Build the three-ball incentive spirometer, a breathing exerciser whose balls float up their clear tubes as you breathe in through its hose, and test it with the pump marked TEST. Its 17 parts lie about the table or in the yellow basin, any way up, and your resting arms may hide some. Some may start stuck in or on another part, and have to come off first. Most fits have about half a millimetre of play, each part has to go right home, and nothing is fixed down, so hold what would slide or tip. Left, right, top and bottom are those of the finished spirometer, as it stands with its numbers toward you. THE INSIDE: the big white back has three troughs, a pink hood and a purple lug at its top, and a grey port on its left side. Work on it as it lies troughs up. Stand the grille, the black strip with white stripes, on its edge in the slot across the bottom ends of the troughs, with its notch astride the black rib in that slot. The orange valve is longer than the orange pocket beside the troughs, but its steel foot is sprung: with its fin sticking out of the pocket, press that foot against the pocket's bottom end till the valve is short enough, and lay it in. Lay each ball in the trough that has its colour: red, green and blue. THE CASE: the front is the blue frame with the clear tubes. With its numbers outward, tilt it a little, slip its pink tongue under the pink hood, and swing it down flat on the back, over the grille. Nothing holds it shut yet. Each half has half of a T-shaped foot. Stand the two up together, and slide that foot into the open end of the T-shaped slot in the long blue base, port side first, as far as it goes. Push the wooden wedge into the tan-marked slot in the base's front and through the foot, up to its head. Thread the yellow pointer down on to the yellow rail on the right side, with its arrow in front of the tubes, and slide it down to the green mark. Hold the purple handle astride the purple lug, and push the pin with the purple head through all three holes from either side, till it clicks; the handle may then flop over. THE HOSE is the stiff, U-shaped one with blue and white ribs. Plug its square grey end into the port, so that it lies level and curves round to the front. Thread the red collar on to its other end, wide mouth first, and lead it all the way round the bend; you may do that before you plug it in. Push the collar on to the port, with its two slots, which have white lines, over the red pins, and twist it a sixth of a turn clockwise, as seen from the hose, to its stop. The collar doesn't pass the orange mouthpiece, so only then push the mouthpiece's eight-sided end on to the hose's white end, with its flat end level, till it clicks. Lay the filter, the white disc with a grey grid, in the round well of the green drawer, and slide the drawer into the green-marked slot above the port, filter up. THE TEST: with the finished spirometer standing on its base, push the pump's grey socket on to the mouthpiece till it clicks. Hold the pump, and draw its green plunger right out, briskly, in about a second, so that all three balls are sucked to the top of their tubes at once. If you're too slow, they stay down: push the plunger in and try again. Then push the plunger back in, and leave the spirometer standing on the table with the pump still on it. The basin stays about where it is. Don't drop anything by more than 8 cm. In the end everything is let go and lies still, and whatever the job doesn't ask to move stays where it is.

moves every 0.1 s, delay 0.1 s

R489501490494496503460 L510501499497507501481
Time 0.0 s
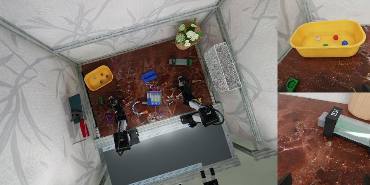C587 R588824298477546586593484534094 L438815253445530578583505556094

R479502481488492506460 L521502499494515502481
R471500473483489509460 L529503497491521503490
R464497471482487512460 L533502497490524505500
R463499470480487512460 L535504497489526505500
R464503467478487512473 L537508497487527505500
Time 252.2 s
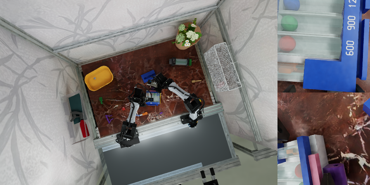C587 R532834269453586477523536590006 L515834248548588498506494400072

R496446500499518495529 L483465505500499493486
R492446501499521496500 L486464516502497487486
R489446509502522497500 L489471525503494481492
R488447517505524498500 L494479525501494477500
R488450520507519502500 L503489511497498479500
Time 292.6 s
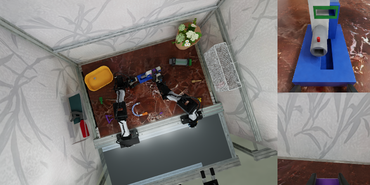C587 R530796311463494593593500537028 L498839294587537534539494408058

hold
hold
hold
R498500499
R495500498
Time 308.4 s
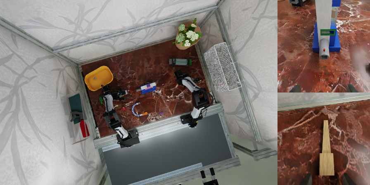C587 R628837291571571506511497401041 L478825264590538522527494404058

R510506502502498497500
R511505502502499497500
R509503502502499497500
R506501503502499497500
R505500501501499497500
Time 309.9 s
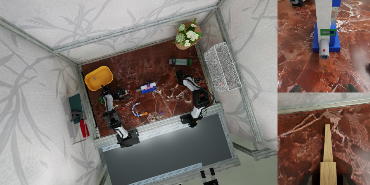C587 R631839292572568508513498401034 L478825264590538522527494404058

R499500499500500501483
R499500500500500501492
R499500500500500501492
R499500500500500501492
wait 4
R499487500 L514502503499500503478
R500474499 L528505507498499507478
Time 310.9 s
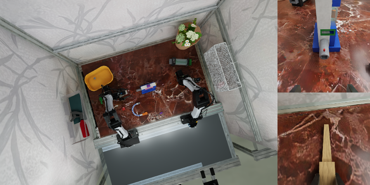C587 R631839292572568508513497401019 L479825264590538522527493404053

R496464491500497501490 L539505512499499512488
R492456484500493501490 L540499521502498516500
R486464473499487501490 L521495524505497514500
R481478462497483500490 L503495523506495510500
R480490464496483500490 L492497518505495507500
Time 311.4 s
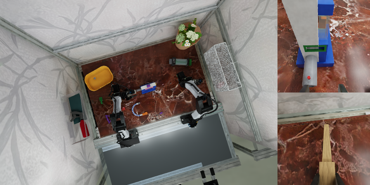C587 R630828286571569513519499402019 L495828264587547517525489404036

R477494468497482501490 L491497513505496505500
R474494472498481502490 L492496510505497505500
R476494478499483502490 L493495509505498504500
R473494478500482503490 L494494507505498504500
R471496476499481503490 L496494505504499502500
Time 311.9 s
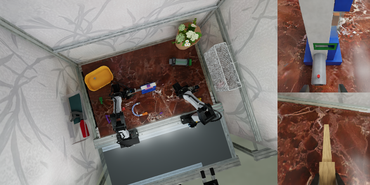C587 R621826273566570527543494410019 L493829267584550520528491405036

R474497478499484502490 L498495503503499501500
R472497478499483503490
R472497475498483502490
R477497477498486502490
R474497477498485502490
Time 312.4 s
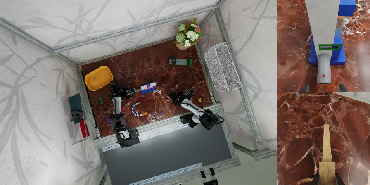C587 R609826264556572542565494424019 L492827268583550523530495405036

R472498475498484502490
R477498478498487501490
R474498478498485502490
R472499478498484502490
R476498482498487502490
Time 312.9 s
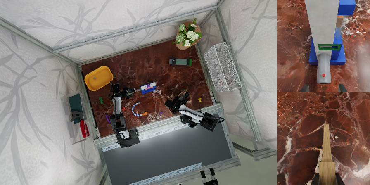C587 R598826256545574551580493440019 L492827268583550523530494405036

R472499481498485502490
R468500482498484502490
R471499485498486502490
R465500485498484502490
R459501487498483503490
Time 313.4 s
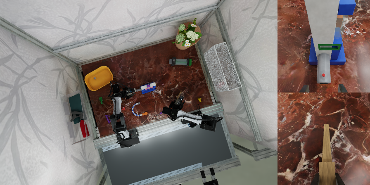C587 R587827249532575558591492459019 L492827268583550523530494405036

R462500489498484503490
R457501489498483504490
R454501489498481504490
R457501490498483503490
R454502490498481503490
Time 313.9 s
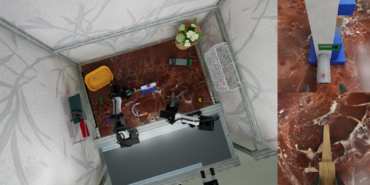C587 R575828245519577561598492479019 L492827268583550523530494405036

R450502491498480504490
R453502491498482504490
R449502492498481504490
R446502493498480505490
R449502493498481505490
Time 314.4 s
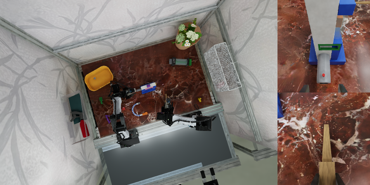C587 R561830242505578562600493500019 L492827268583550523530494405036

R448502497498482505490
R450502500498483505490
R452502502498485505490
R456500502498486505490
R462499503499489505490
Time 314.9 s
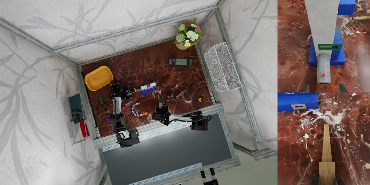C587 R548833242493580559598493521019 L492827268583550523530494405036

R469499505499493505490
R475499507500495505490
R478499508500497505490
R480498508500498505490
R480499507500498505490
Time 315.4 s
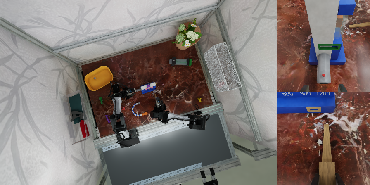C587 R542835244490581558596493527019 L492827268583550523530494405036

R480499507499498506490
R480498507499498506490
R482496504500498506490
R483496502500499505490
R484496500500499505490
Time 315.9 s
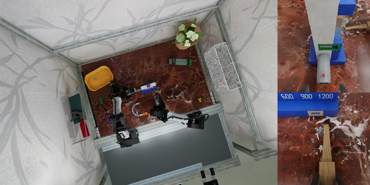C587 R541836246488581558596493528019 L492827268583550523530494405036

R485496500500499505490
R485495500500499505490
R485495500500499505490
R487496500500499504490
R491497500
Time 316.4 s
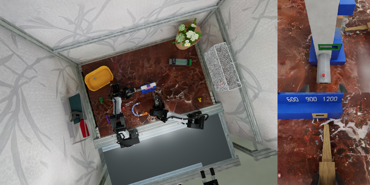C587 R539836246486580558596496529019 L492827268583550523530494405036

R496499499
hold
hold
hold
L506504502
L512508505
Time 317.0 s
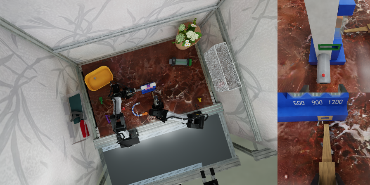C587 R537835246485580558596497529019 L492827268583550523530494405036

L512508505
L514510506
L514511507
L513512506
L512513507
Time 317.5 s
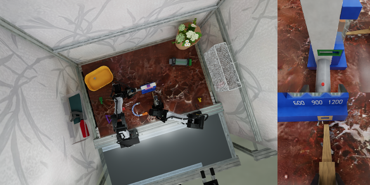C587 R537835246485580558596497529019 L496829269584549523530494405036

L511514506
L509514505
L509516504
L509517504
L509518504
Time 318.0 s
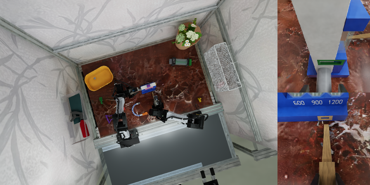C587 R537835246485580558596497529019 L499829270584548524530495405036

L507518503
L504518502
L502517501
L502517501
L502517501
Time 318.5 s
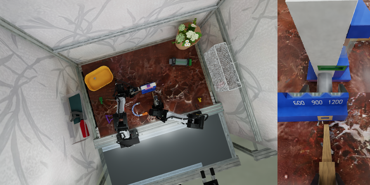C587 R537835246485580558596497529019 L500829271584548524530495405036

L502517501
L502515500
L501509501
L500503501
hold
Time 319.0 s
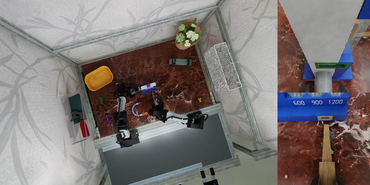C587 R537835246485580558596497529019 L501833271584550523530493405036

hold
hold
L500500500500500499474
L500500500500500499474
L500500500500500499486
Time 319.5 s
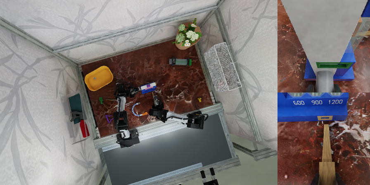C587 R537835246485580558596497529019 L501833271583550523530494405023

L500500500500500499489
L500500499500500499489
L500499500500500499489
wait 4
R498500502
R497500504
R496500505
R495499506
R497499505
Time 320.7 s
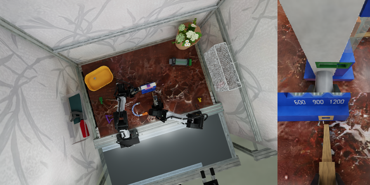C587 R537836247485580558595497529019 L501833271583550523530494405022

R497499504
R498499503
R498499502
R498499502
R498499502
R498499502
R498499502
hold
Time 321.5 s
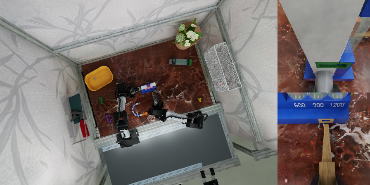C587 R536835248485580558596496529019 L501833271583550523530494405022

hold
hold
hold
hold
hold
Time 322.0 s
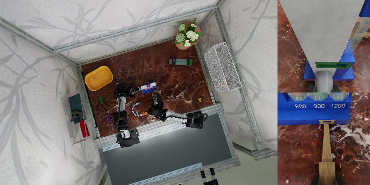C587 R536835248485580558596497529019 L501833271583550523530494405022

hold
R499499502
R499499502
R499499503
R499500503
R500501503
R499501502
R499500502
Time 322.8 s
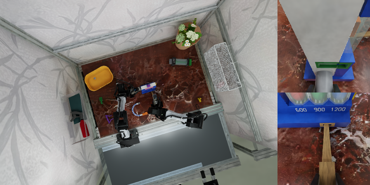C587 R535835249485580558596497529019 L501833271584550523530494405022

hold
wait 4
R500500501
R500500502499500499490
R500500502
R501499502
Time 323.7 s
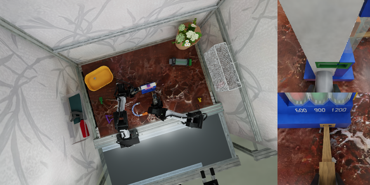C587 R535835250485581557596497529019 L501833271584550523530494405022

R502498501
R502498500
R502497500
R502496500
R501497500
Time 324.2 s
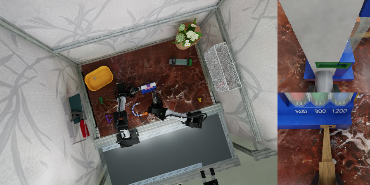C587 R535835250485581557595497530019 L501833271584550523530494405022

R501498500501500499490
R501498499
R501499499503500500490
R501500499504500500490
R501501500505500501490
R501501501506501501490
R502502502507501501490
R502503502508501501490
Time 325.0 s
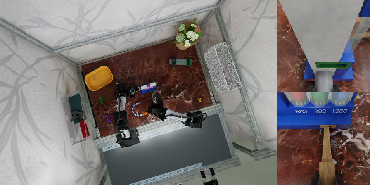C587 R535835250485580557595497530019 L501833271584550523530494405022

R502503502508501502490
R502503502508501502490
R502503502507501502490
R502503503507501502490
R502503503507501502490
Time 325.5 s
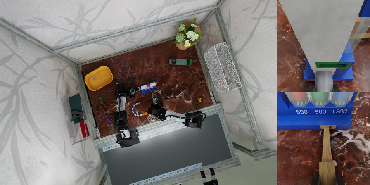C587 R535836250484577561595497530019 L501833271584550523530494405022

R502503502507501501490
R502502501506501501490
R503501501504501500490
R503501501503501500490
R503500500503501500490
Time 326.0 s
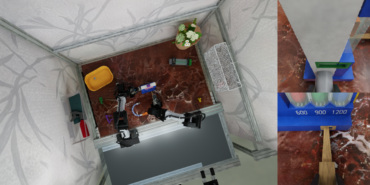C587 R534837251483575564596497529019 L501833271584550524530494405022

R503500500503501500490
R503500501503501500490
R503500501
R503500500
R503499500
R502499500
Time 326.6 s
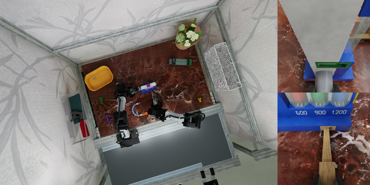C587 R535837251483574565596497529019 L501833271584550523530494405022

R502499501
R502499501
R502500502502500500490
R502501503503500500490
R501502504504500501490
R498503504504500501490
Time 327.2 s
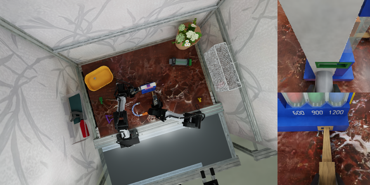C587 R536837251484572567596496528019 L501833271584550523530494405022

R497502507504500501490
R497502510503500501490
R497501512
R495500513
R494500516
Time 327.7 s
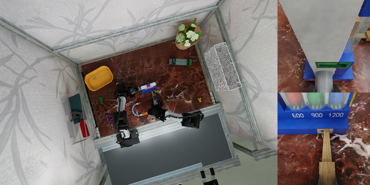C587 R535838253483569570596495528019 L501833271584550523530494405022

R493499517
R492499517
R492499518
R491499518
R492499518
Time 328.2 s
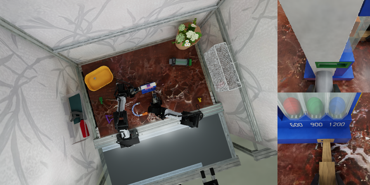C587 R534838257483568571596495528019 L501833271584550523530494405022

R492499518
R493499516
R493499515
R493499514
R493499515
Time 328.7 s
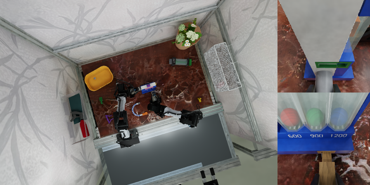C587 R533838261483568571596495528019 L501833271584550523530494405022

R493499515
R494498513
R494499511
R494499510498500502490 L500501498
R495499510498500502490 L501501497
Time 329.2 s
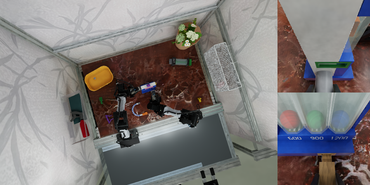C587 R532838263484568571596493529019 L501833272583550524531495405022

R495499510498500502490 L501501497
R495498510498500503490 L501501498
R495499509498500503490 L501501497
R496499507 L502501496
R498499505 L503501495
R499500504 L504501494497502499490
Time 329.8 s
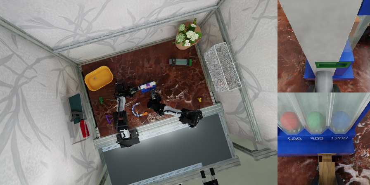C587 R531838264482569570595495529019 L500833273583550526532497405022

R499500503 L504501494497502499490
R499500503 L504501494497502499490
R499500503 L504501494498502499490
R499500503 L504502494
R499500503 L504502494
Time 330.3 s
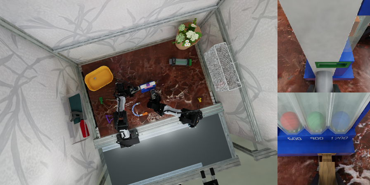C587 R531838264482570570595495529019 L500833273582550526532497405022

R499500503 L504502494
R499499503 L504502494
R499500503 L504502494
R499500503 L504502494
R499499503 L504502494
R499500503500501502490 L504502494498501499490
R498500504499501504490 L504502494
R498500505498500503490 L504502494
R498499506497498503490 L504502494498501499490
R499499507498497503490 L504502493497501498490
R499499507500495503490 L505502492497502498490
R499500505502497503490 L506502491497502498490
R498500503504500503490 L507502490497502498490
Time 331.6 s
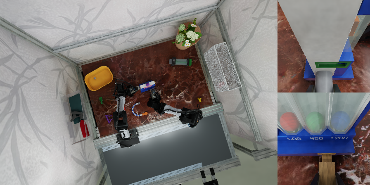C587 R530838266479570568595497532019 L499833274582551527533498406022

R498499504501502502490 L508502490497503498490
R499499505499504501490 L508502491497503498490
R499498503498502500490 L504501496
R500498504497500500490 L504501496
R500498504499499502490 L504501496
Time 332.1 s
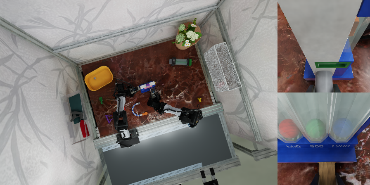C587 R530838267480570569595496532019 L499833273582550526532496405022

R500499504501497503490 L504501496
R499499502501499503490 L504501495
R498499500500501503490 L505501495
R498498500 L505501495
R499499500 L505501495
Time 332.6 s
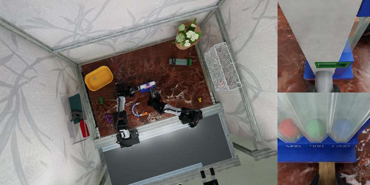C587 R530839267479570569595497532019 L499833273582551526532496405022

L505501495
R499499500 L505501495
L505501495
L504501495
L505501495
L505501495
L505501495
L505501495
L505501495
L505501495
L505501495
R499499500500500501514 L505501495
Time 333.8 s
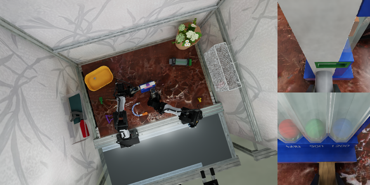C587 R530839267479570568595498532019 L499833273582551526532496405022

R499499500500500501512 L505501495
R499499500500500501509 L504501495
R499500496
R499500496
R499500497
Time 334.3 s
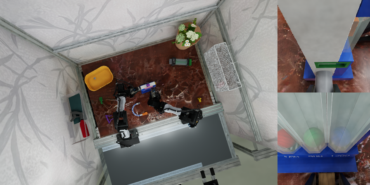C587 R530838268479569569595499530030 L500833271583550524531493405022

R499500497
R499500497
R501496492
R503491487
R506484480
R509476475 L500500502
R513469472501499498505 L498500505
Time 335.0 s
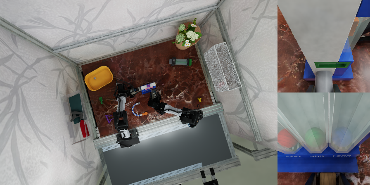C587 R531837265479570568595500530030 L502833270584549521529492404022

R515465470501500497505 L494500508502497501490
R528472469499500490500 L491500510501496502490
R540482468496500484500 L491500510501495502490
R547485470495501480500 L492500509501496502490
R539490478496501483500 L493500508501496502490
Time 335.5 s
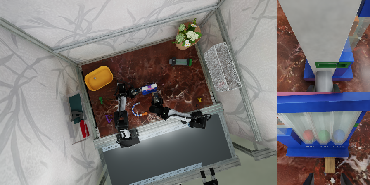C587 R535824256479570568596500530035 L503833269585549520527492404022

R540490479495501482500 L494500508502497502490
R543488479494500482500 L494500507502498502490
R548483475493500481500 L494500506502498502490
R538486479495499484500 L495500505502498502490
R540488479493498484500 L495500504
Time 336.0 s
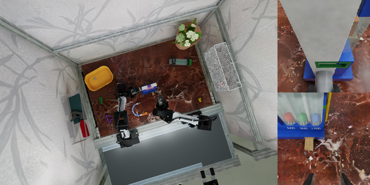C587 R547819250491575565595488527035 L503833270585549521528492404022

R545491478491498482500 L496500503
R552488475489498481500 L498500501
R542489478490498485500
R543491478489498485500
R547492478487498484500
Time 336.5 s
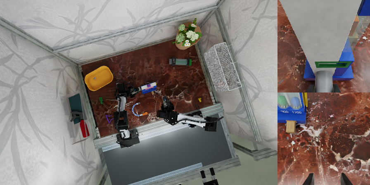C587 R559814245501580560594479527035 L502833271584549523530493405022

R554490476486498484500
R545491480488498486500
R548493480487497486500
R552496480485497485500
R560496479484497485500
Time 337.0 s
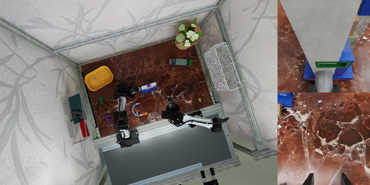C587 R570811240506586551592475530035 L502833271584549523530493405022

R551499482486496486500
R554502481485495486500
R556504481484494486500
R563504480482494487500
R550503481485494488500
